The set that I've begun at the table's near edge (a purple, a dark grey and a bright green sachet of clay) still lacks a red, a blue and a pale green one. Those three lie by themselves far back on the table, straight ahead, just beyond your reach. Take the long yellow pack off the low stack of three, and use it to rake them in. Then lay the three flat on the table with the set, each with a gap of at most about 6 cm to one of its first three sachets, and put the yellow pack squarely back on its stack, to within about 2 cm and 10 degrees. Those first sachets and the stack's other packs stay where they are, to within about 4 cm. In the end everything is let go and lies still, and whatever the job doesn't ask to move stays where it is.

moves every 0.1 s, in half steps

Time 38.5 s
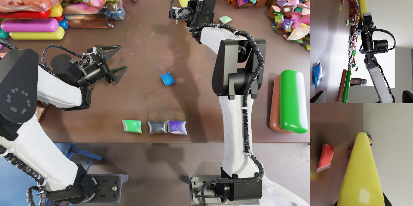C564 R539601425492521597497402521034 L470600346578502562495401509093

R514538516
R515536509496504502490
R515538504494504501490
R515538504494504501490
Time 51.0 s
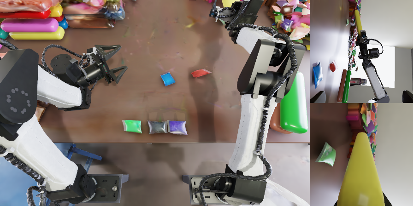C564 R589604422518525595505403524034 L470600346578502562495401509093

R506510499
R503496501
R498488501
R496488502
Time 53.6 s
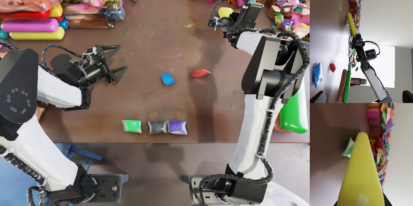C564 R589612414518537591508407536034 L470600346578502562495401509093

R487510418468500506490
R488516415469500505490
R488520406471500504490
R485518390468500506490
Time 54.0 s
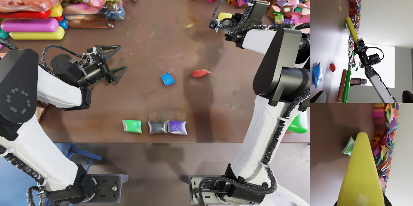C564 R586609403518544588509410543034 L470600346578502562495401509093

R488522411471500504490
R490524410471500504490
R490528401473500504490
R487528385471502504490
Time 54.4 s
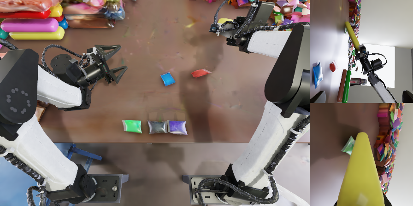C564 R584606392517548586510412547034 L470600346578502562495401509093

R491530403473502504490
R492532405473502504490
R491536399473502504490
R488536382473502504490
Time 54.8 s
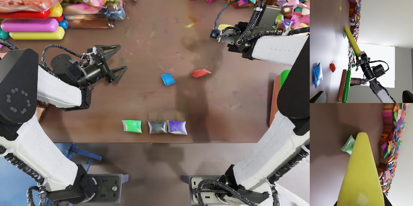C564 R582605381517551584511414550034 L470600346578502562495401509093

R492538400476502505490
R493540402476502505490
R492542396476502505490
R489542380475502503490
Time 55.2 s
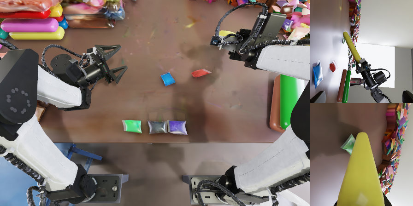C564 R580604369517553583511415552034 L470600346578502562495401509093

R492544400475502503490
R490546401476502505490
R488546398476502505490
R486548379476502505490
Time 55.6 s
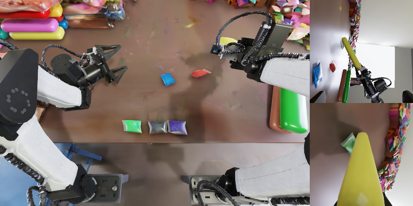C564 R578603358518554582512416553034 L470600346578502562495401509093

R489548399476502505490
R489550399477502504490
R487552394477502504490
R484554378477502504490
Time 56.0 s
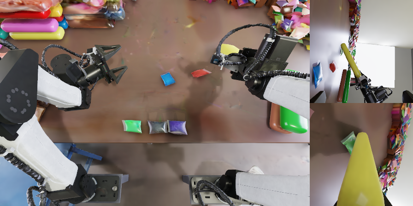C564 R577603346518555582512416553034 L470600346578502562495401509093

R487554400476502505490
R488554402476502505490
R486556397476502505490
R482558379476502505490
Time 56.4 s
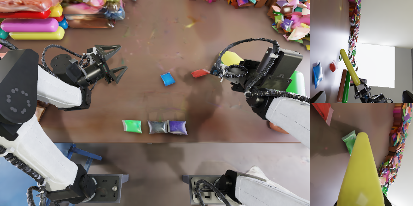C564 R575603334518555582513416553034 L470600346578502562495401509093

R486558397476502505490
R487558398476502505490
R485560395476502505490
R481562381476502505490
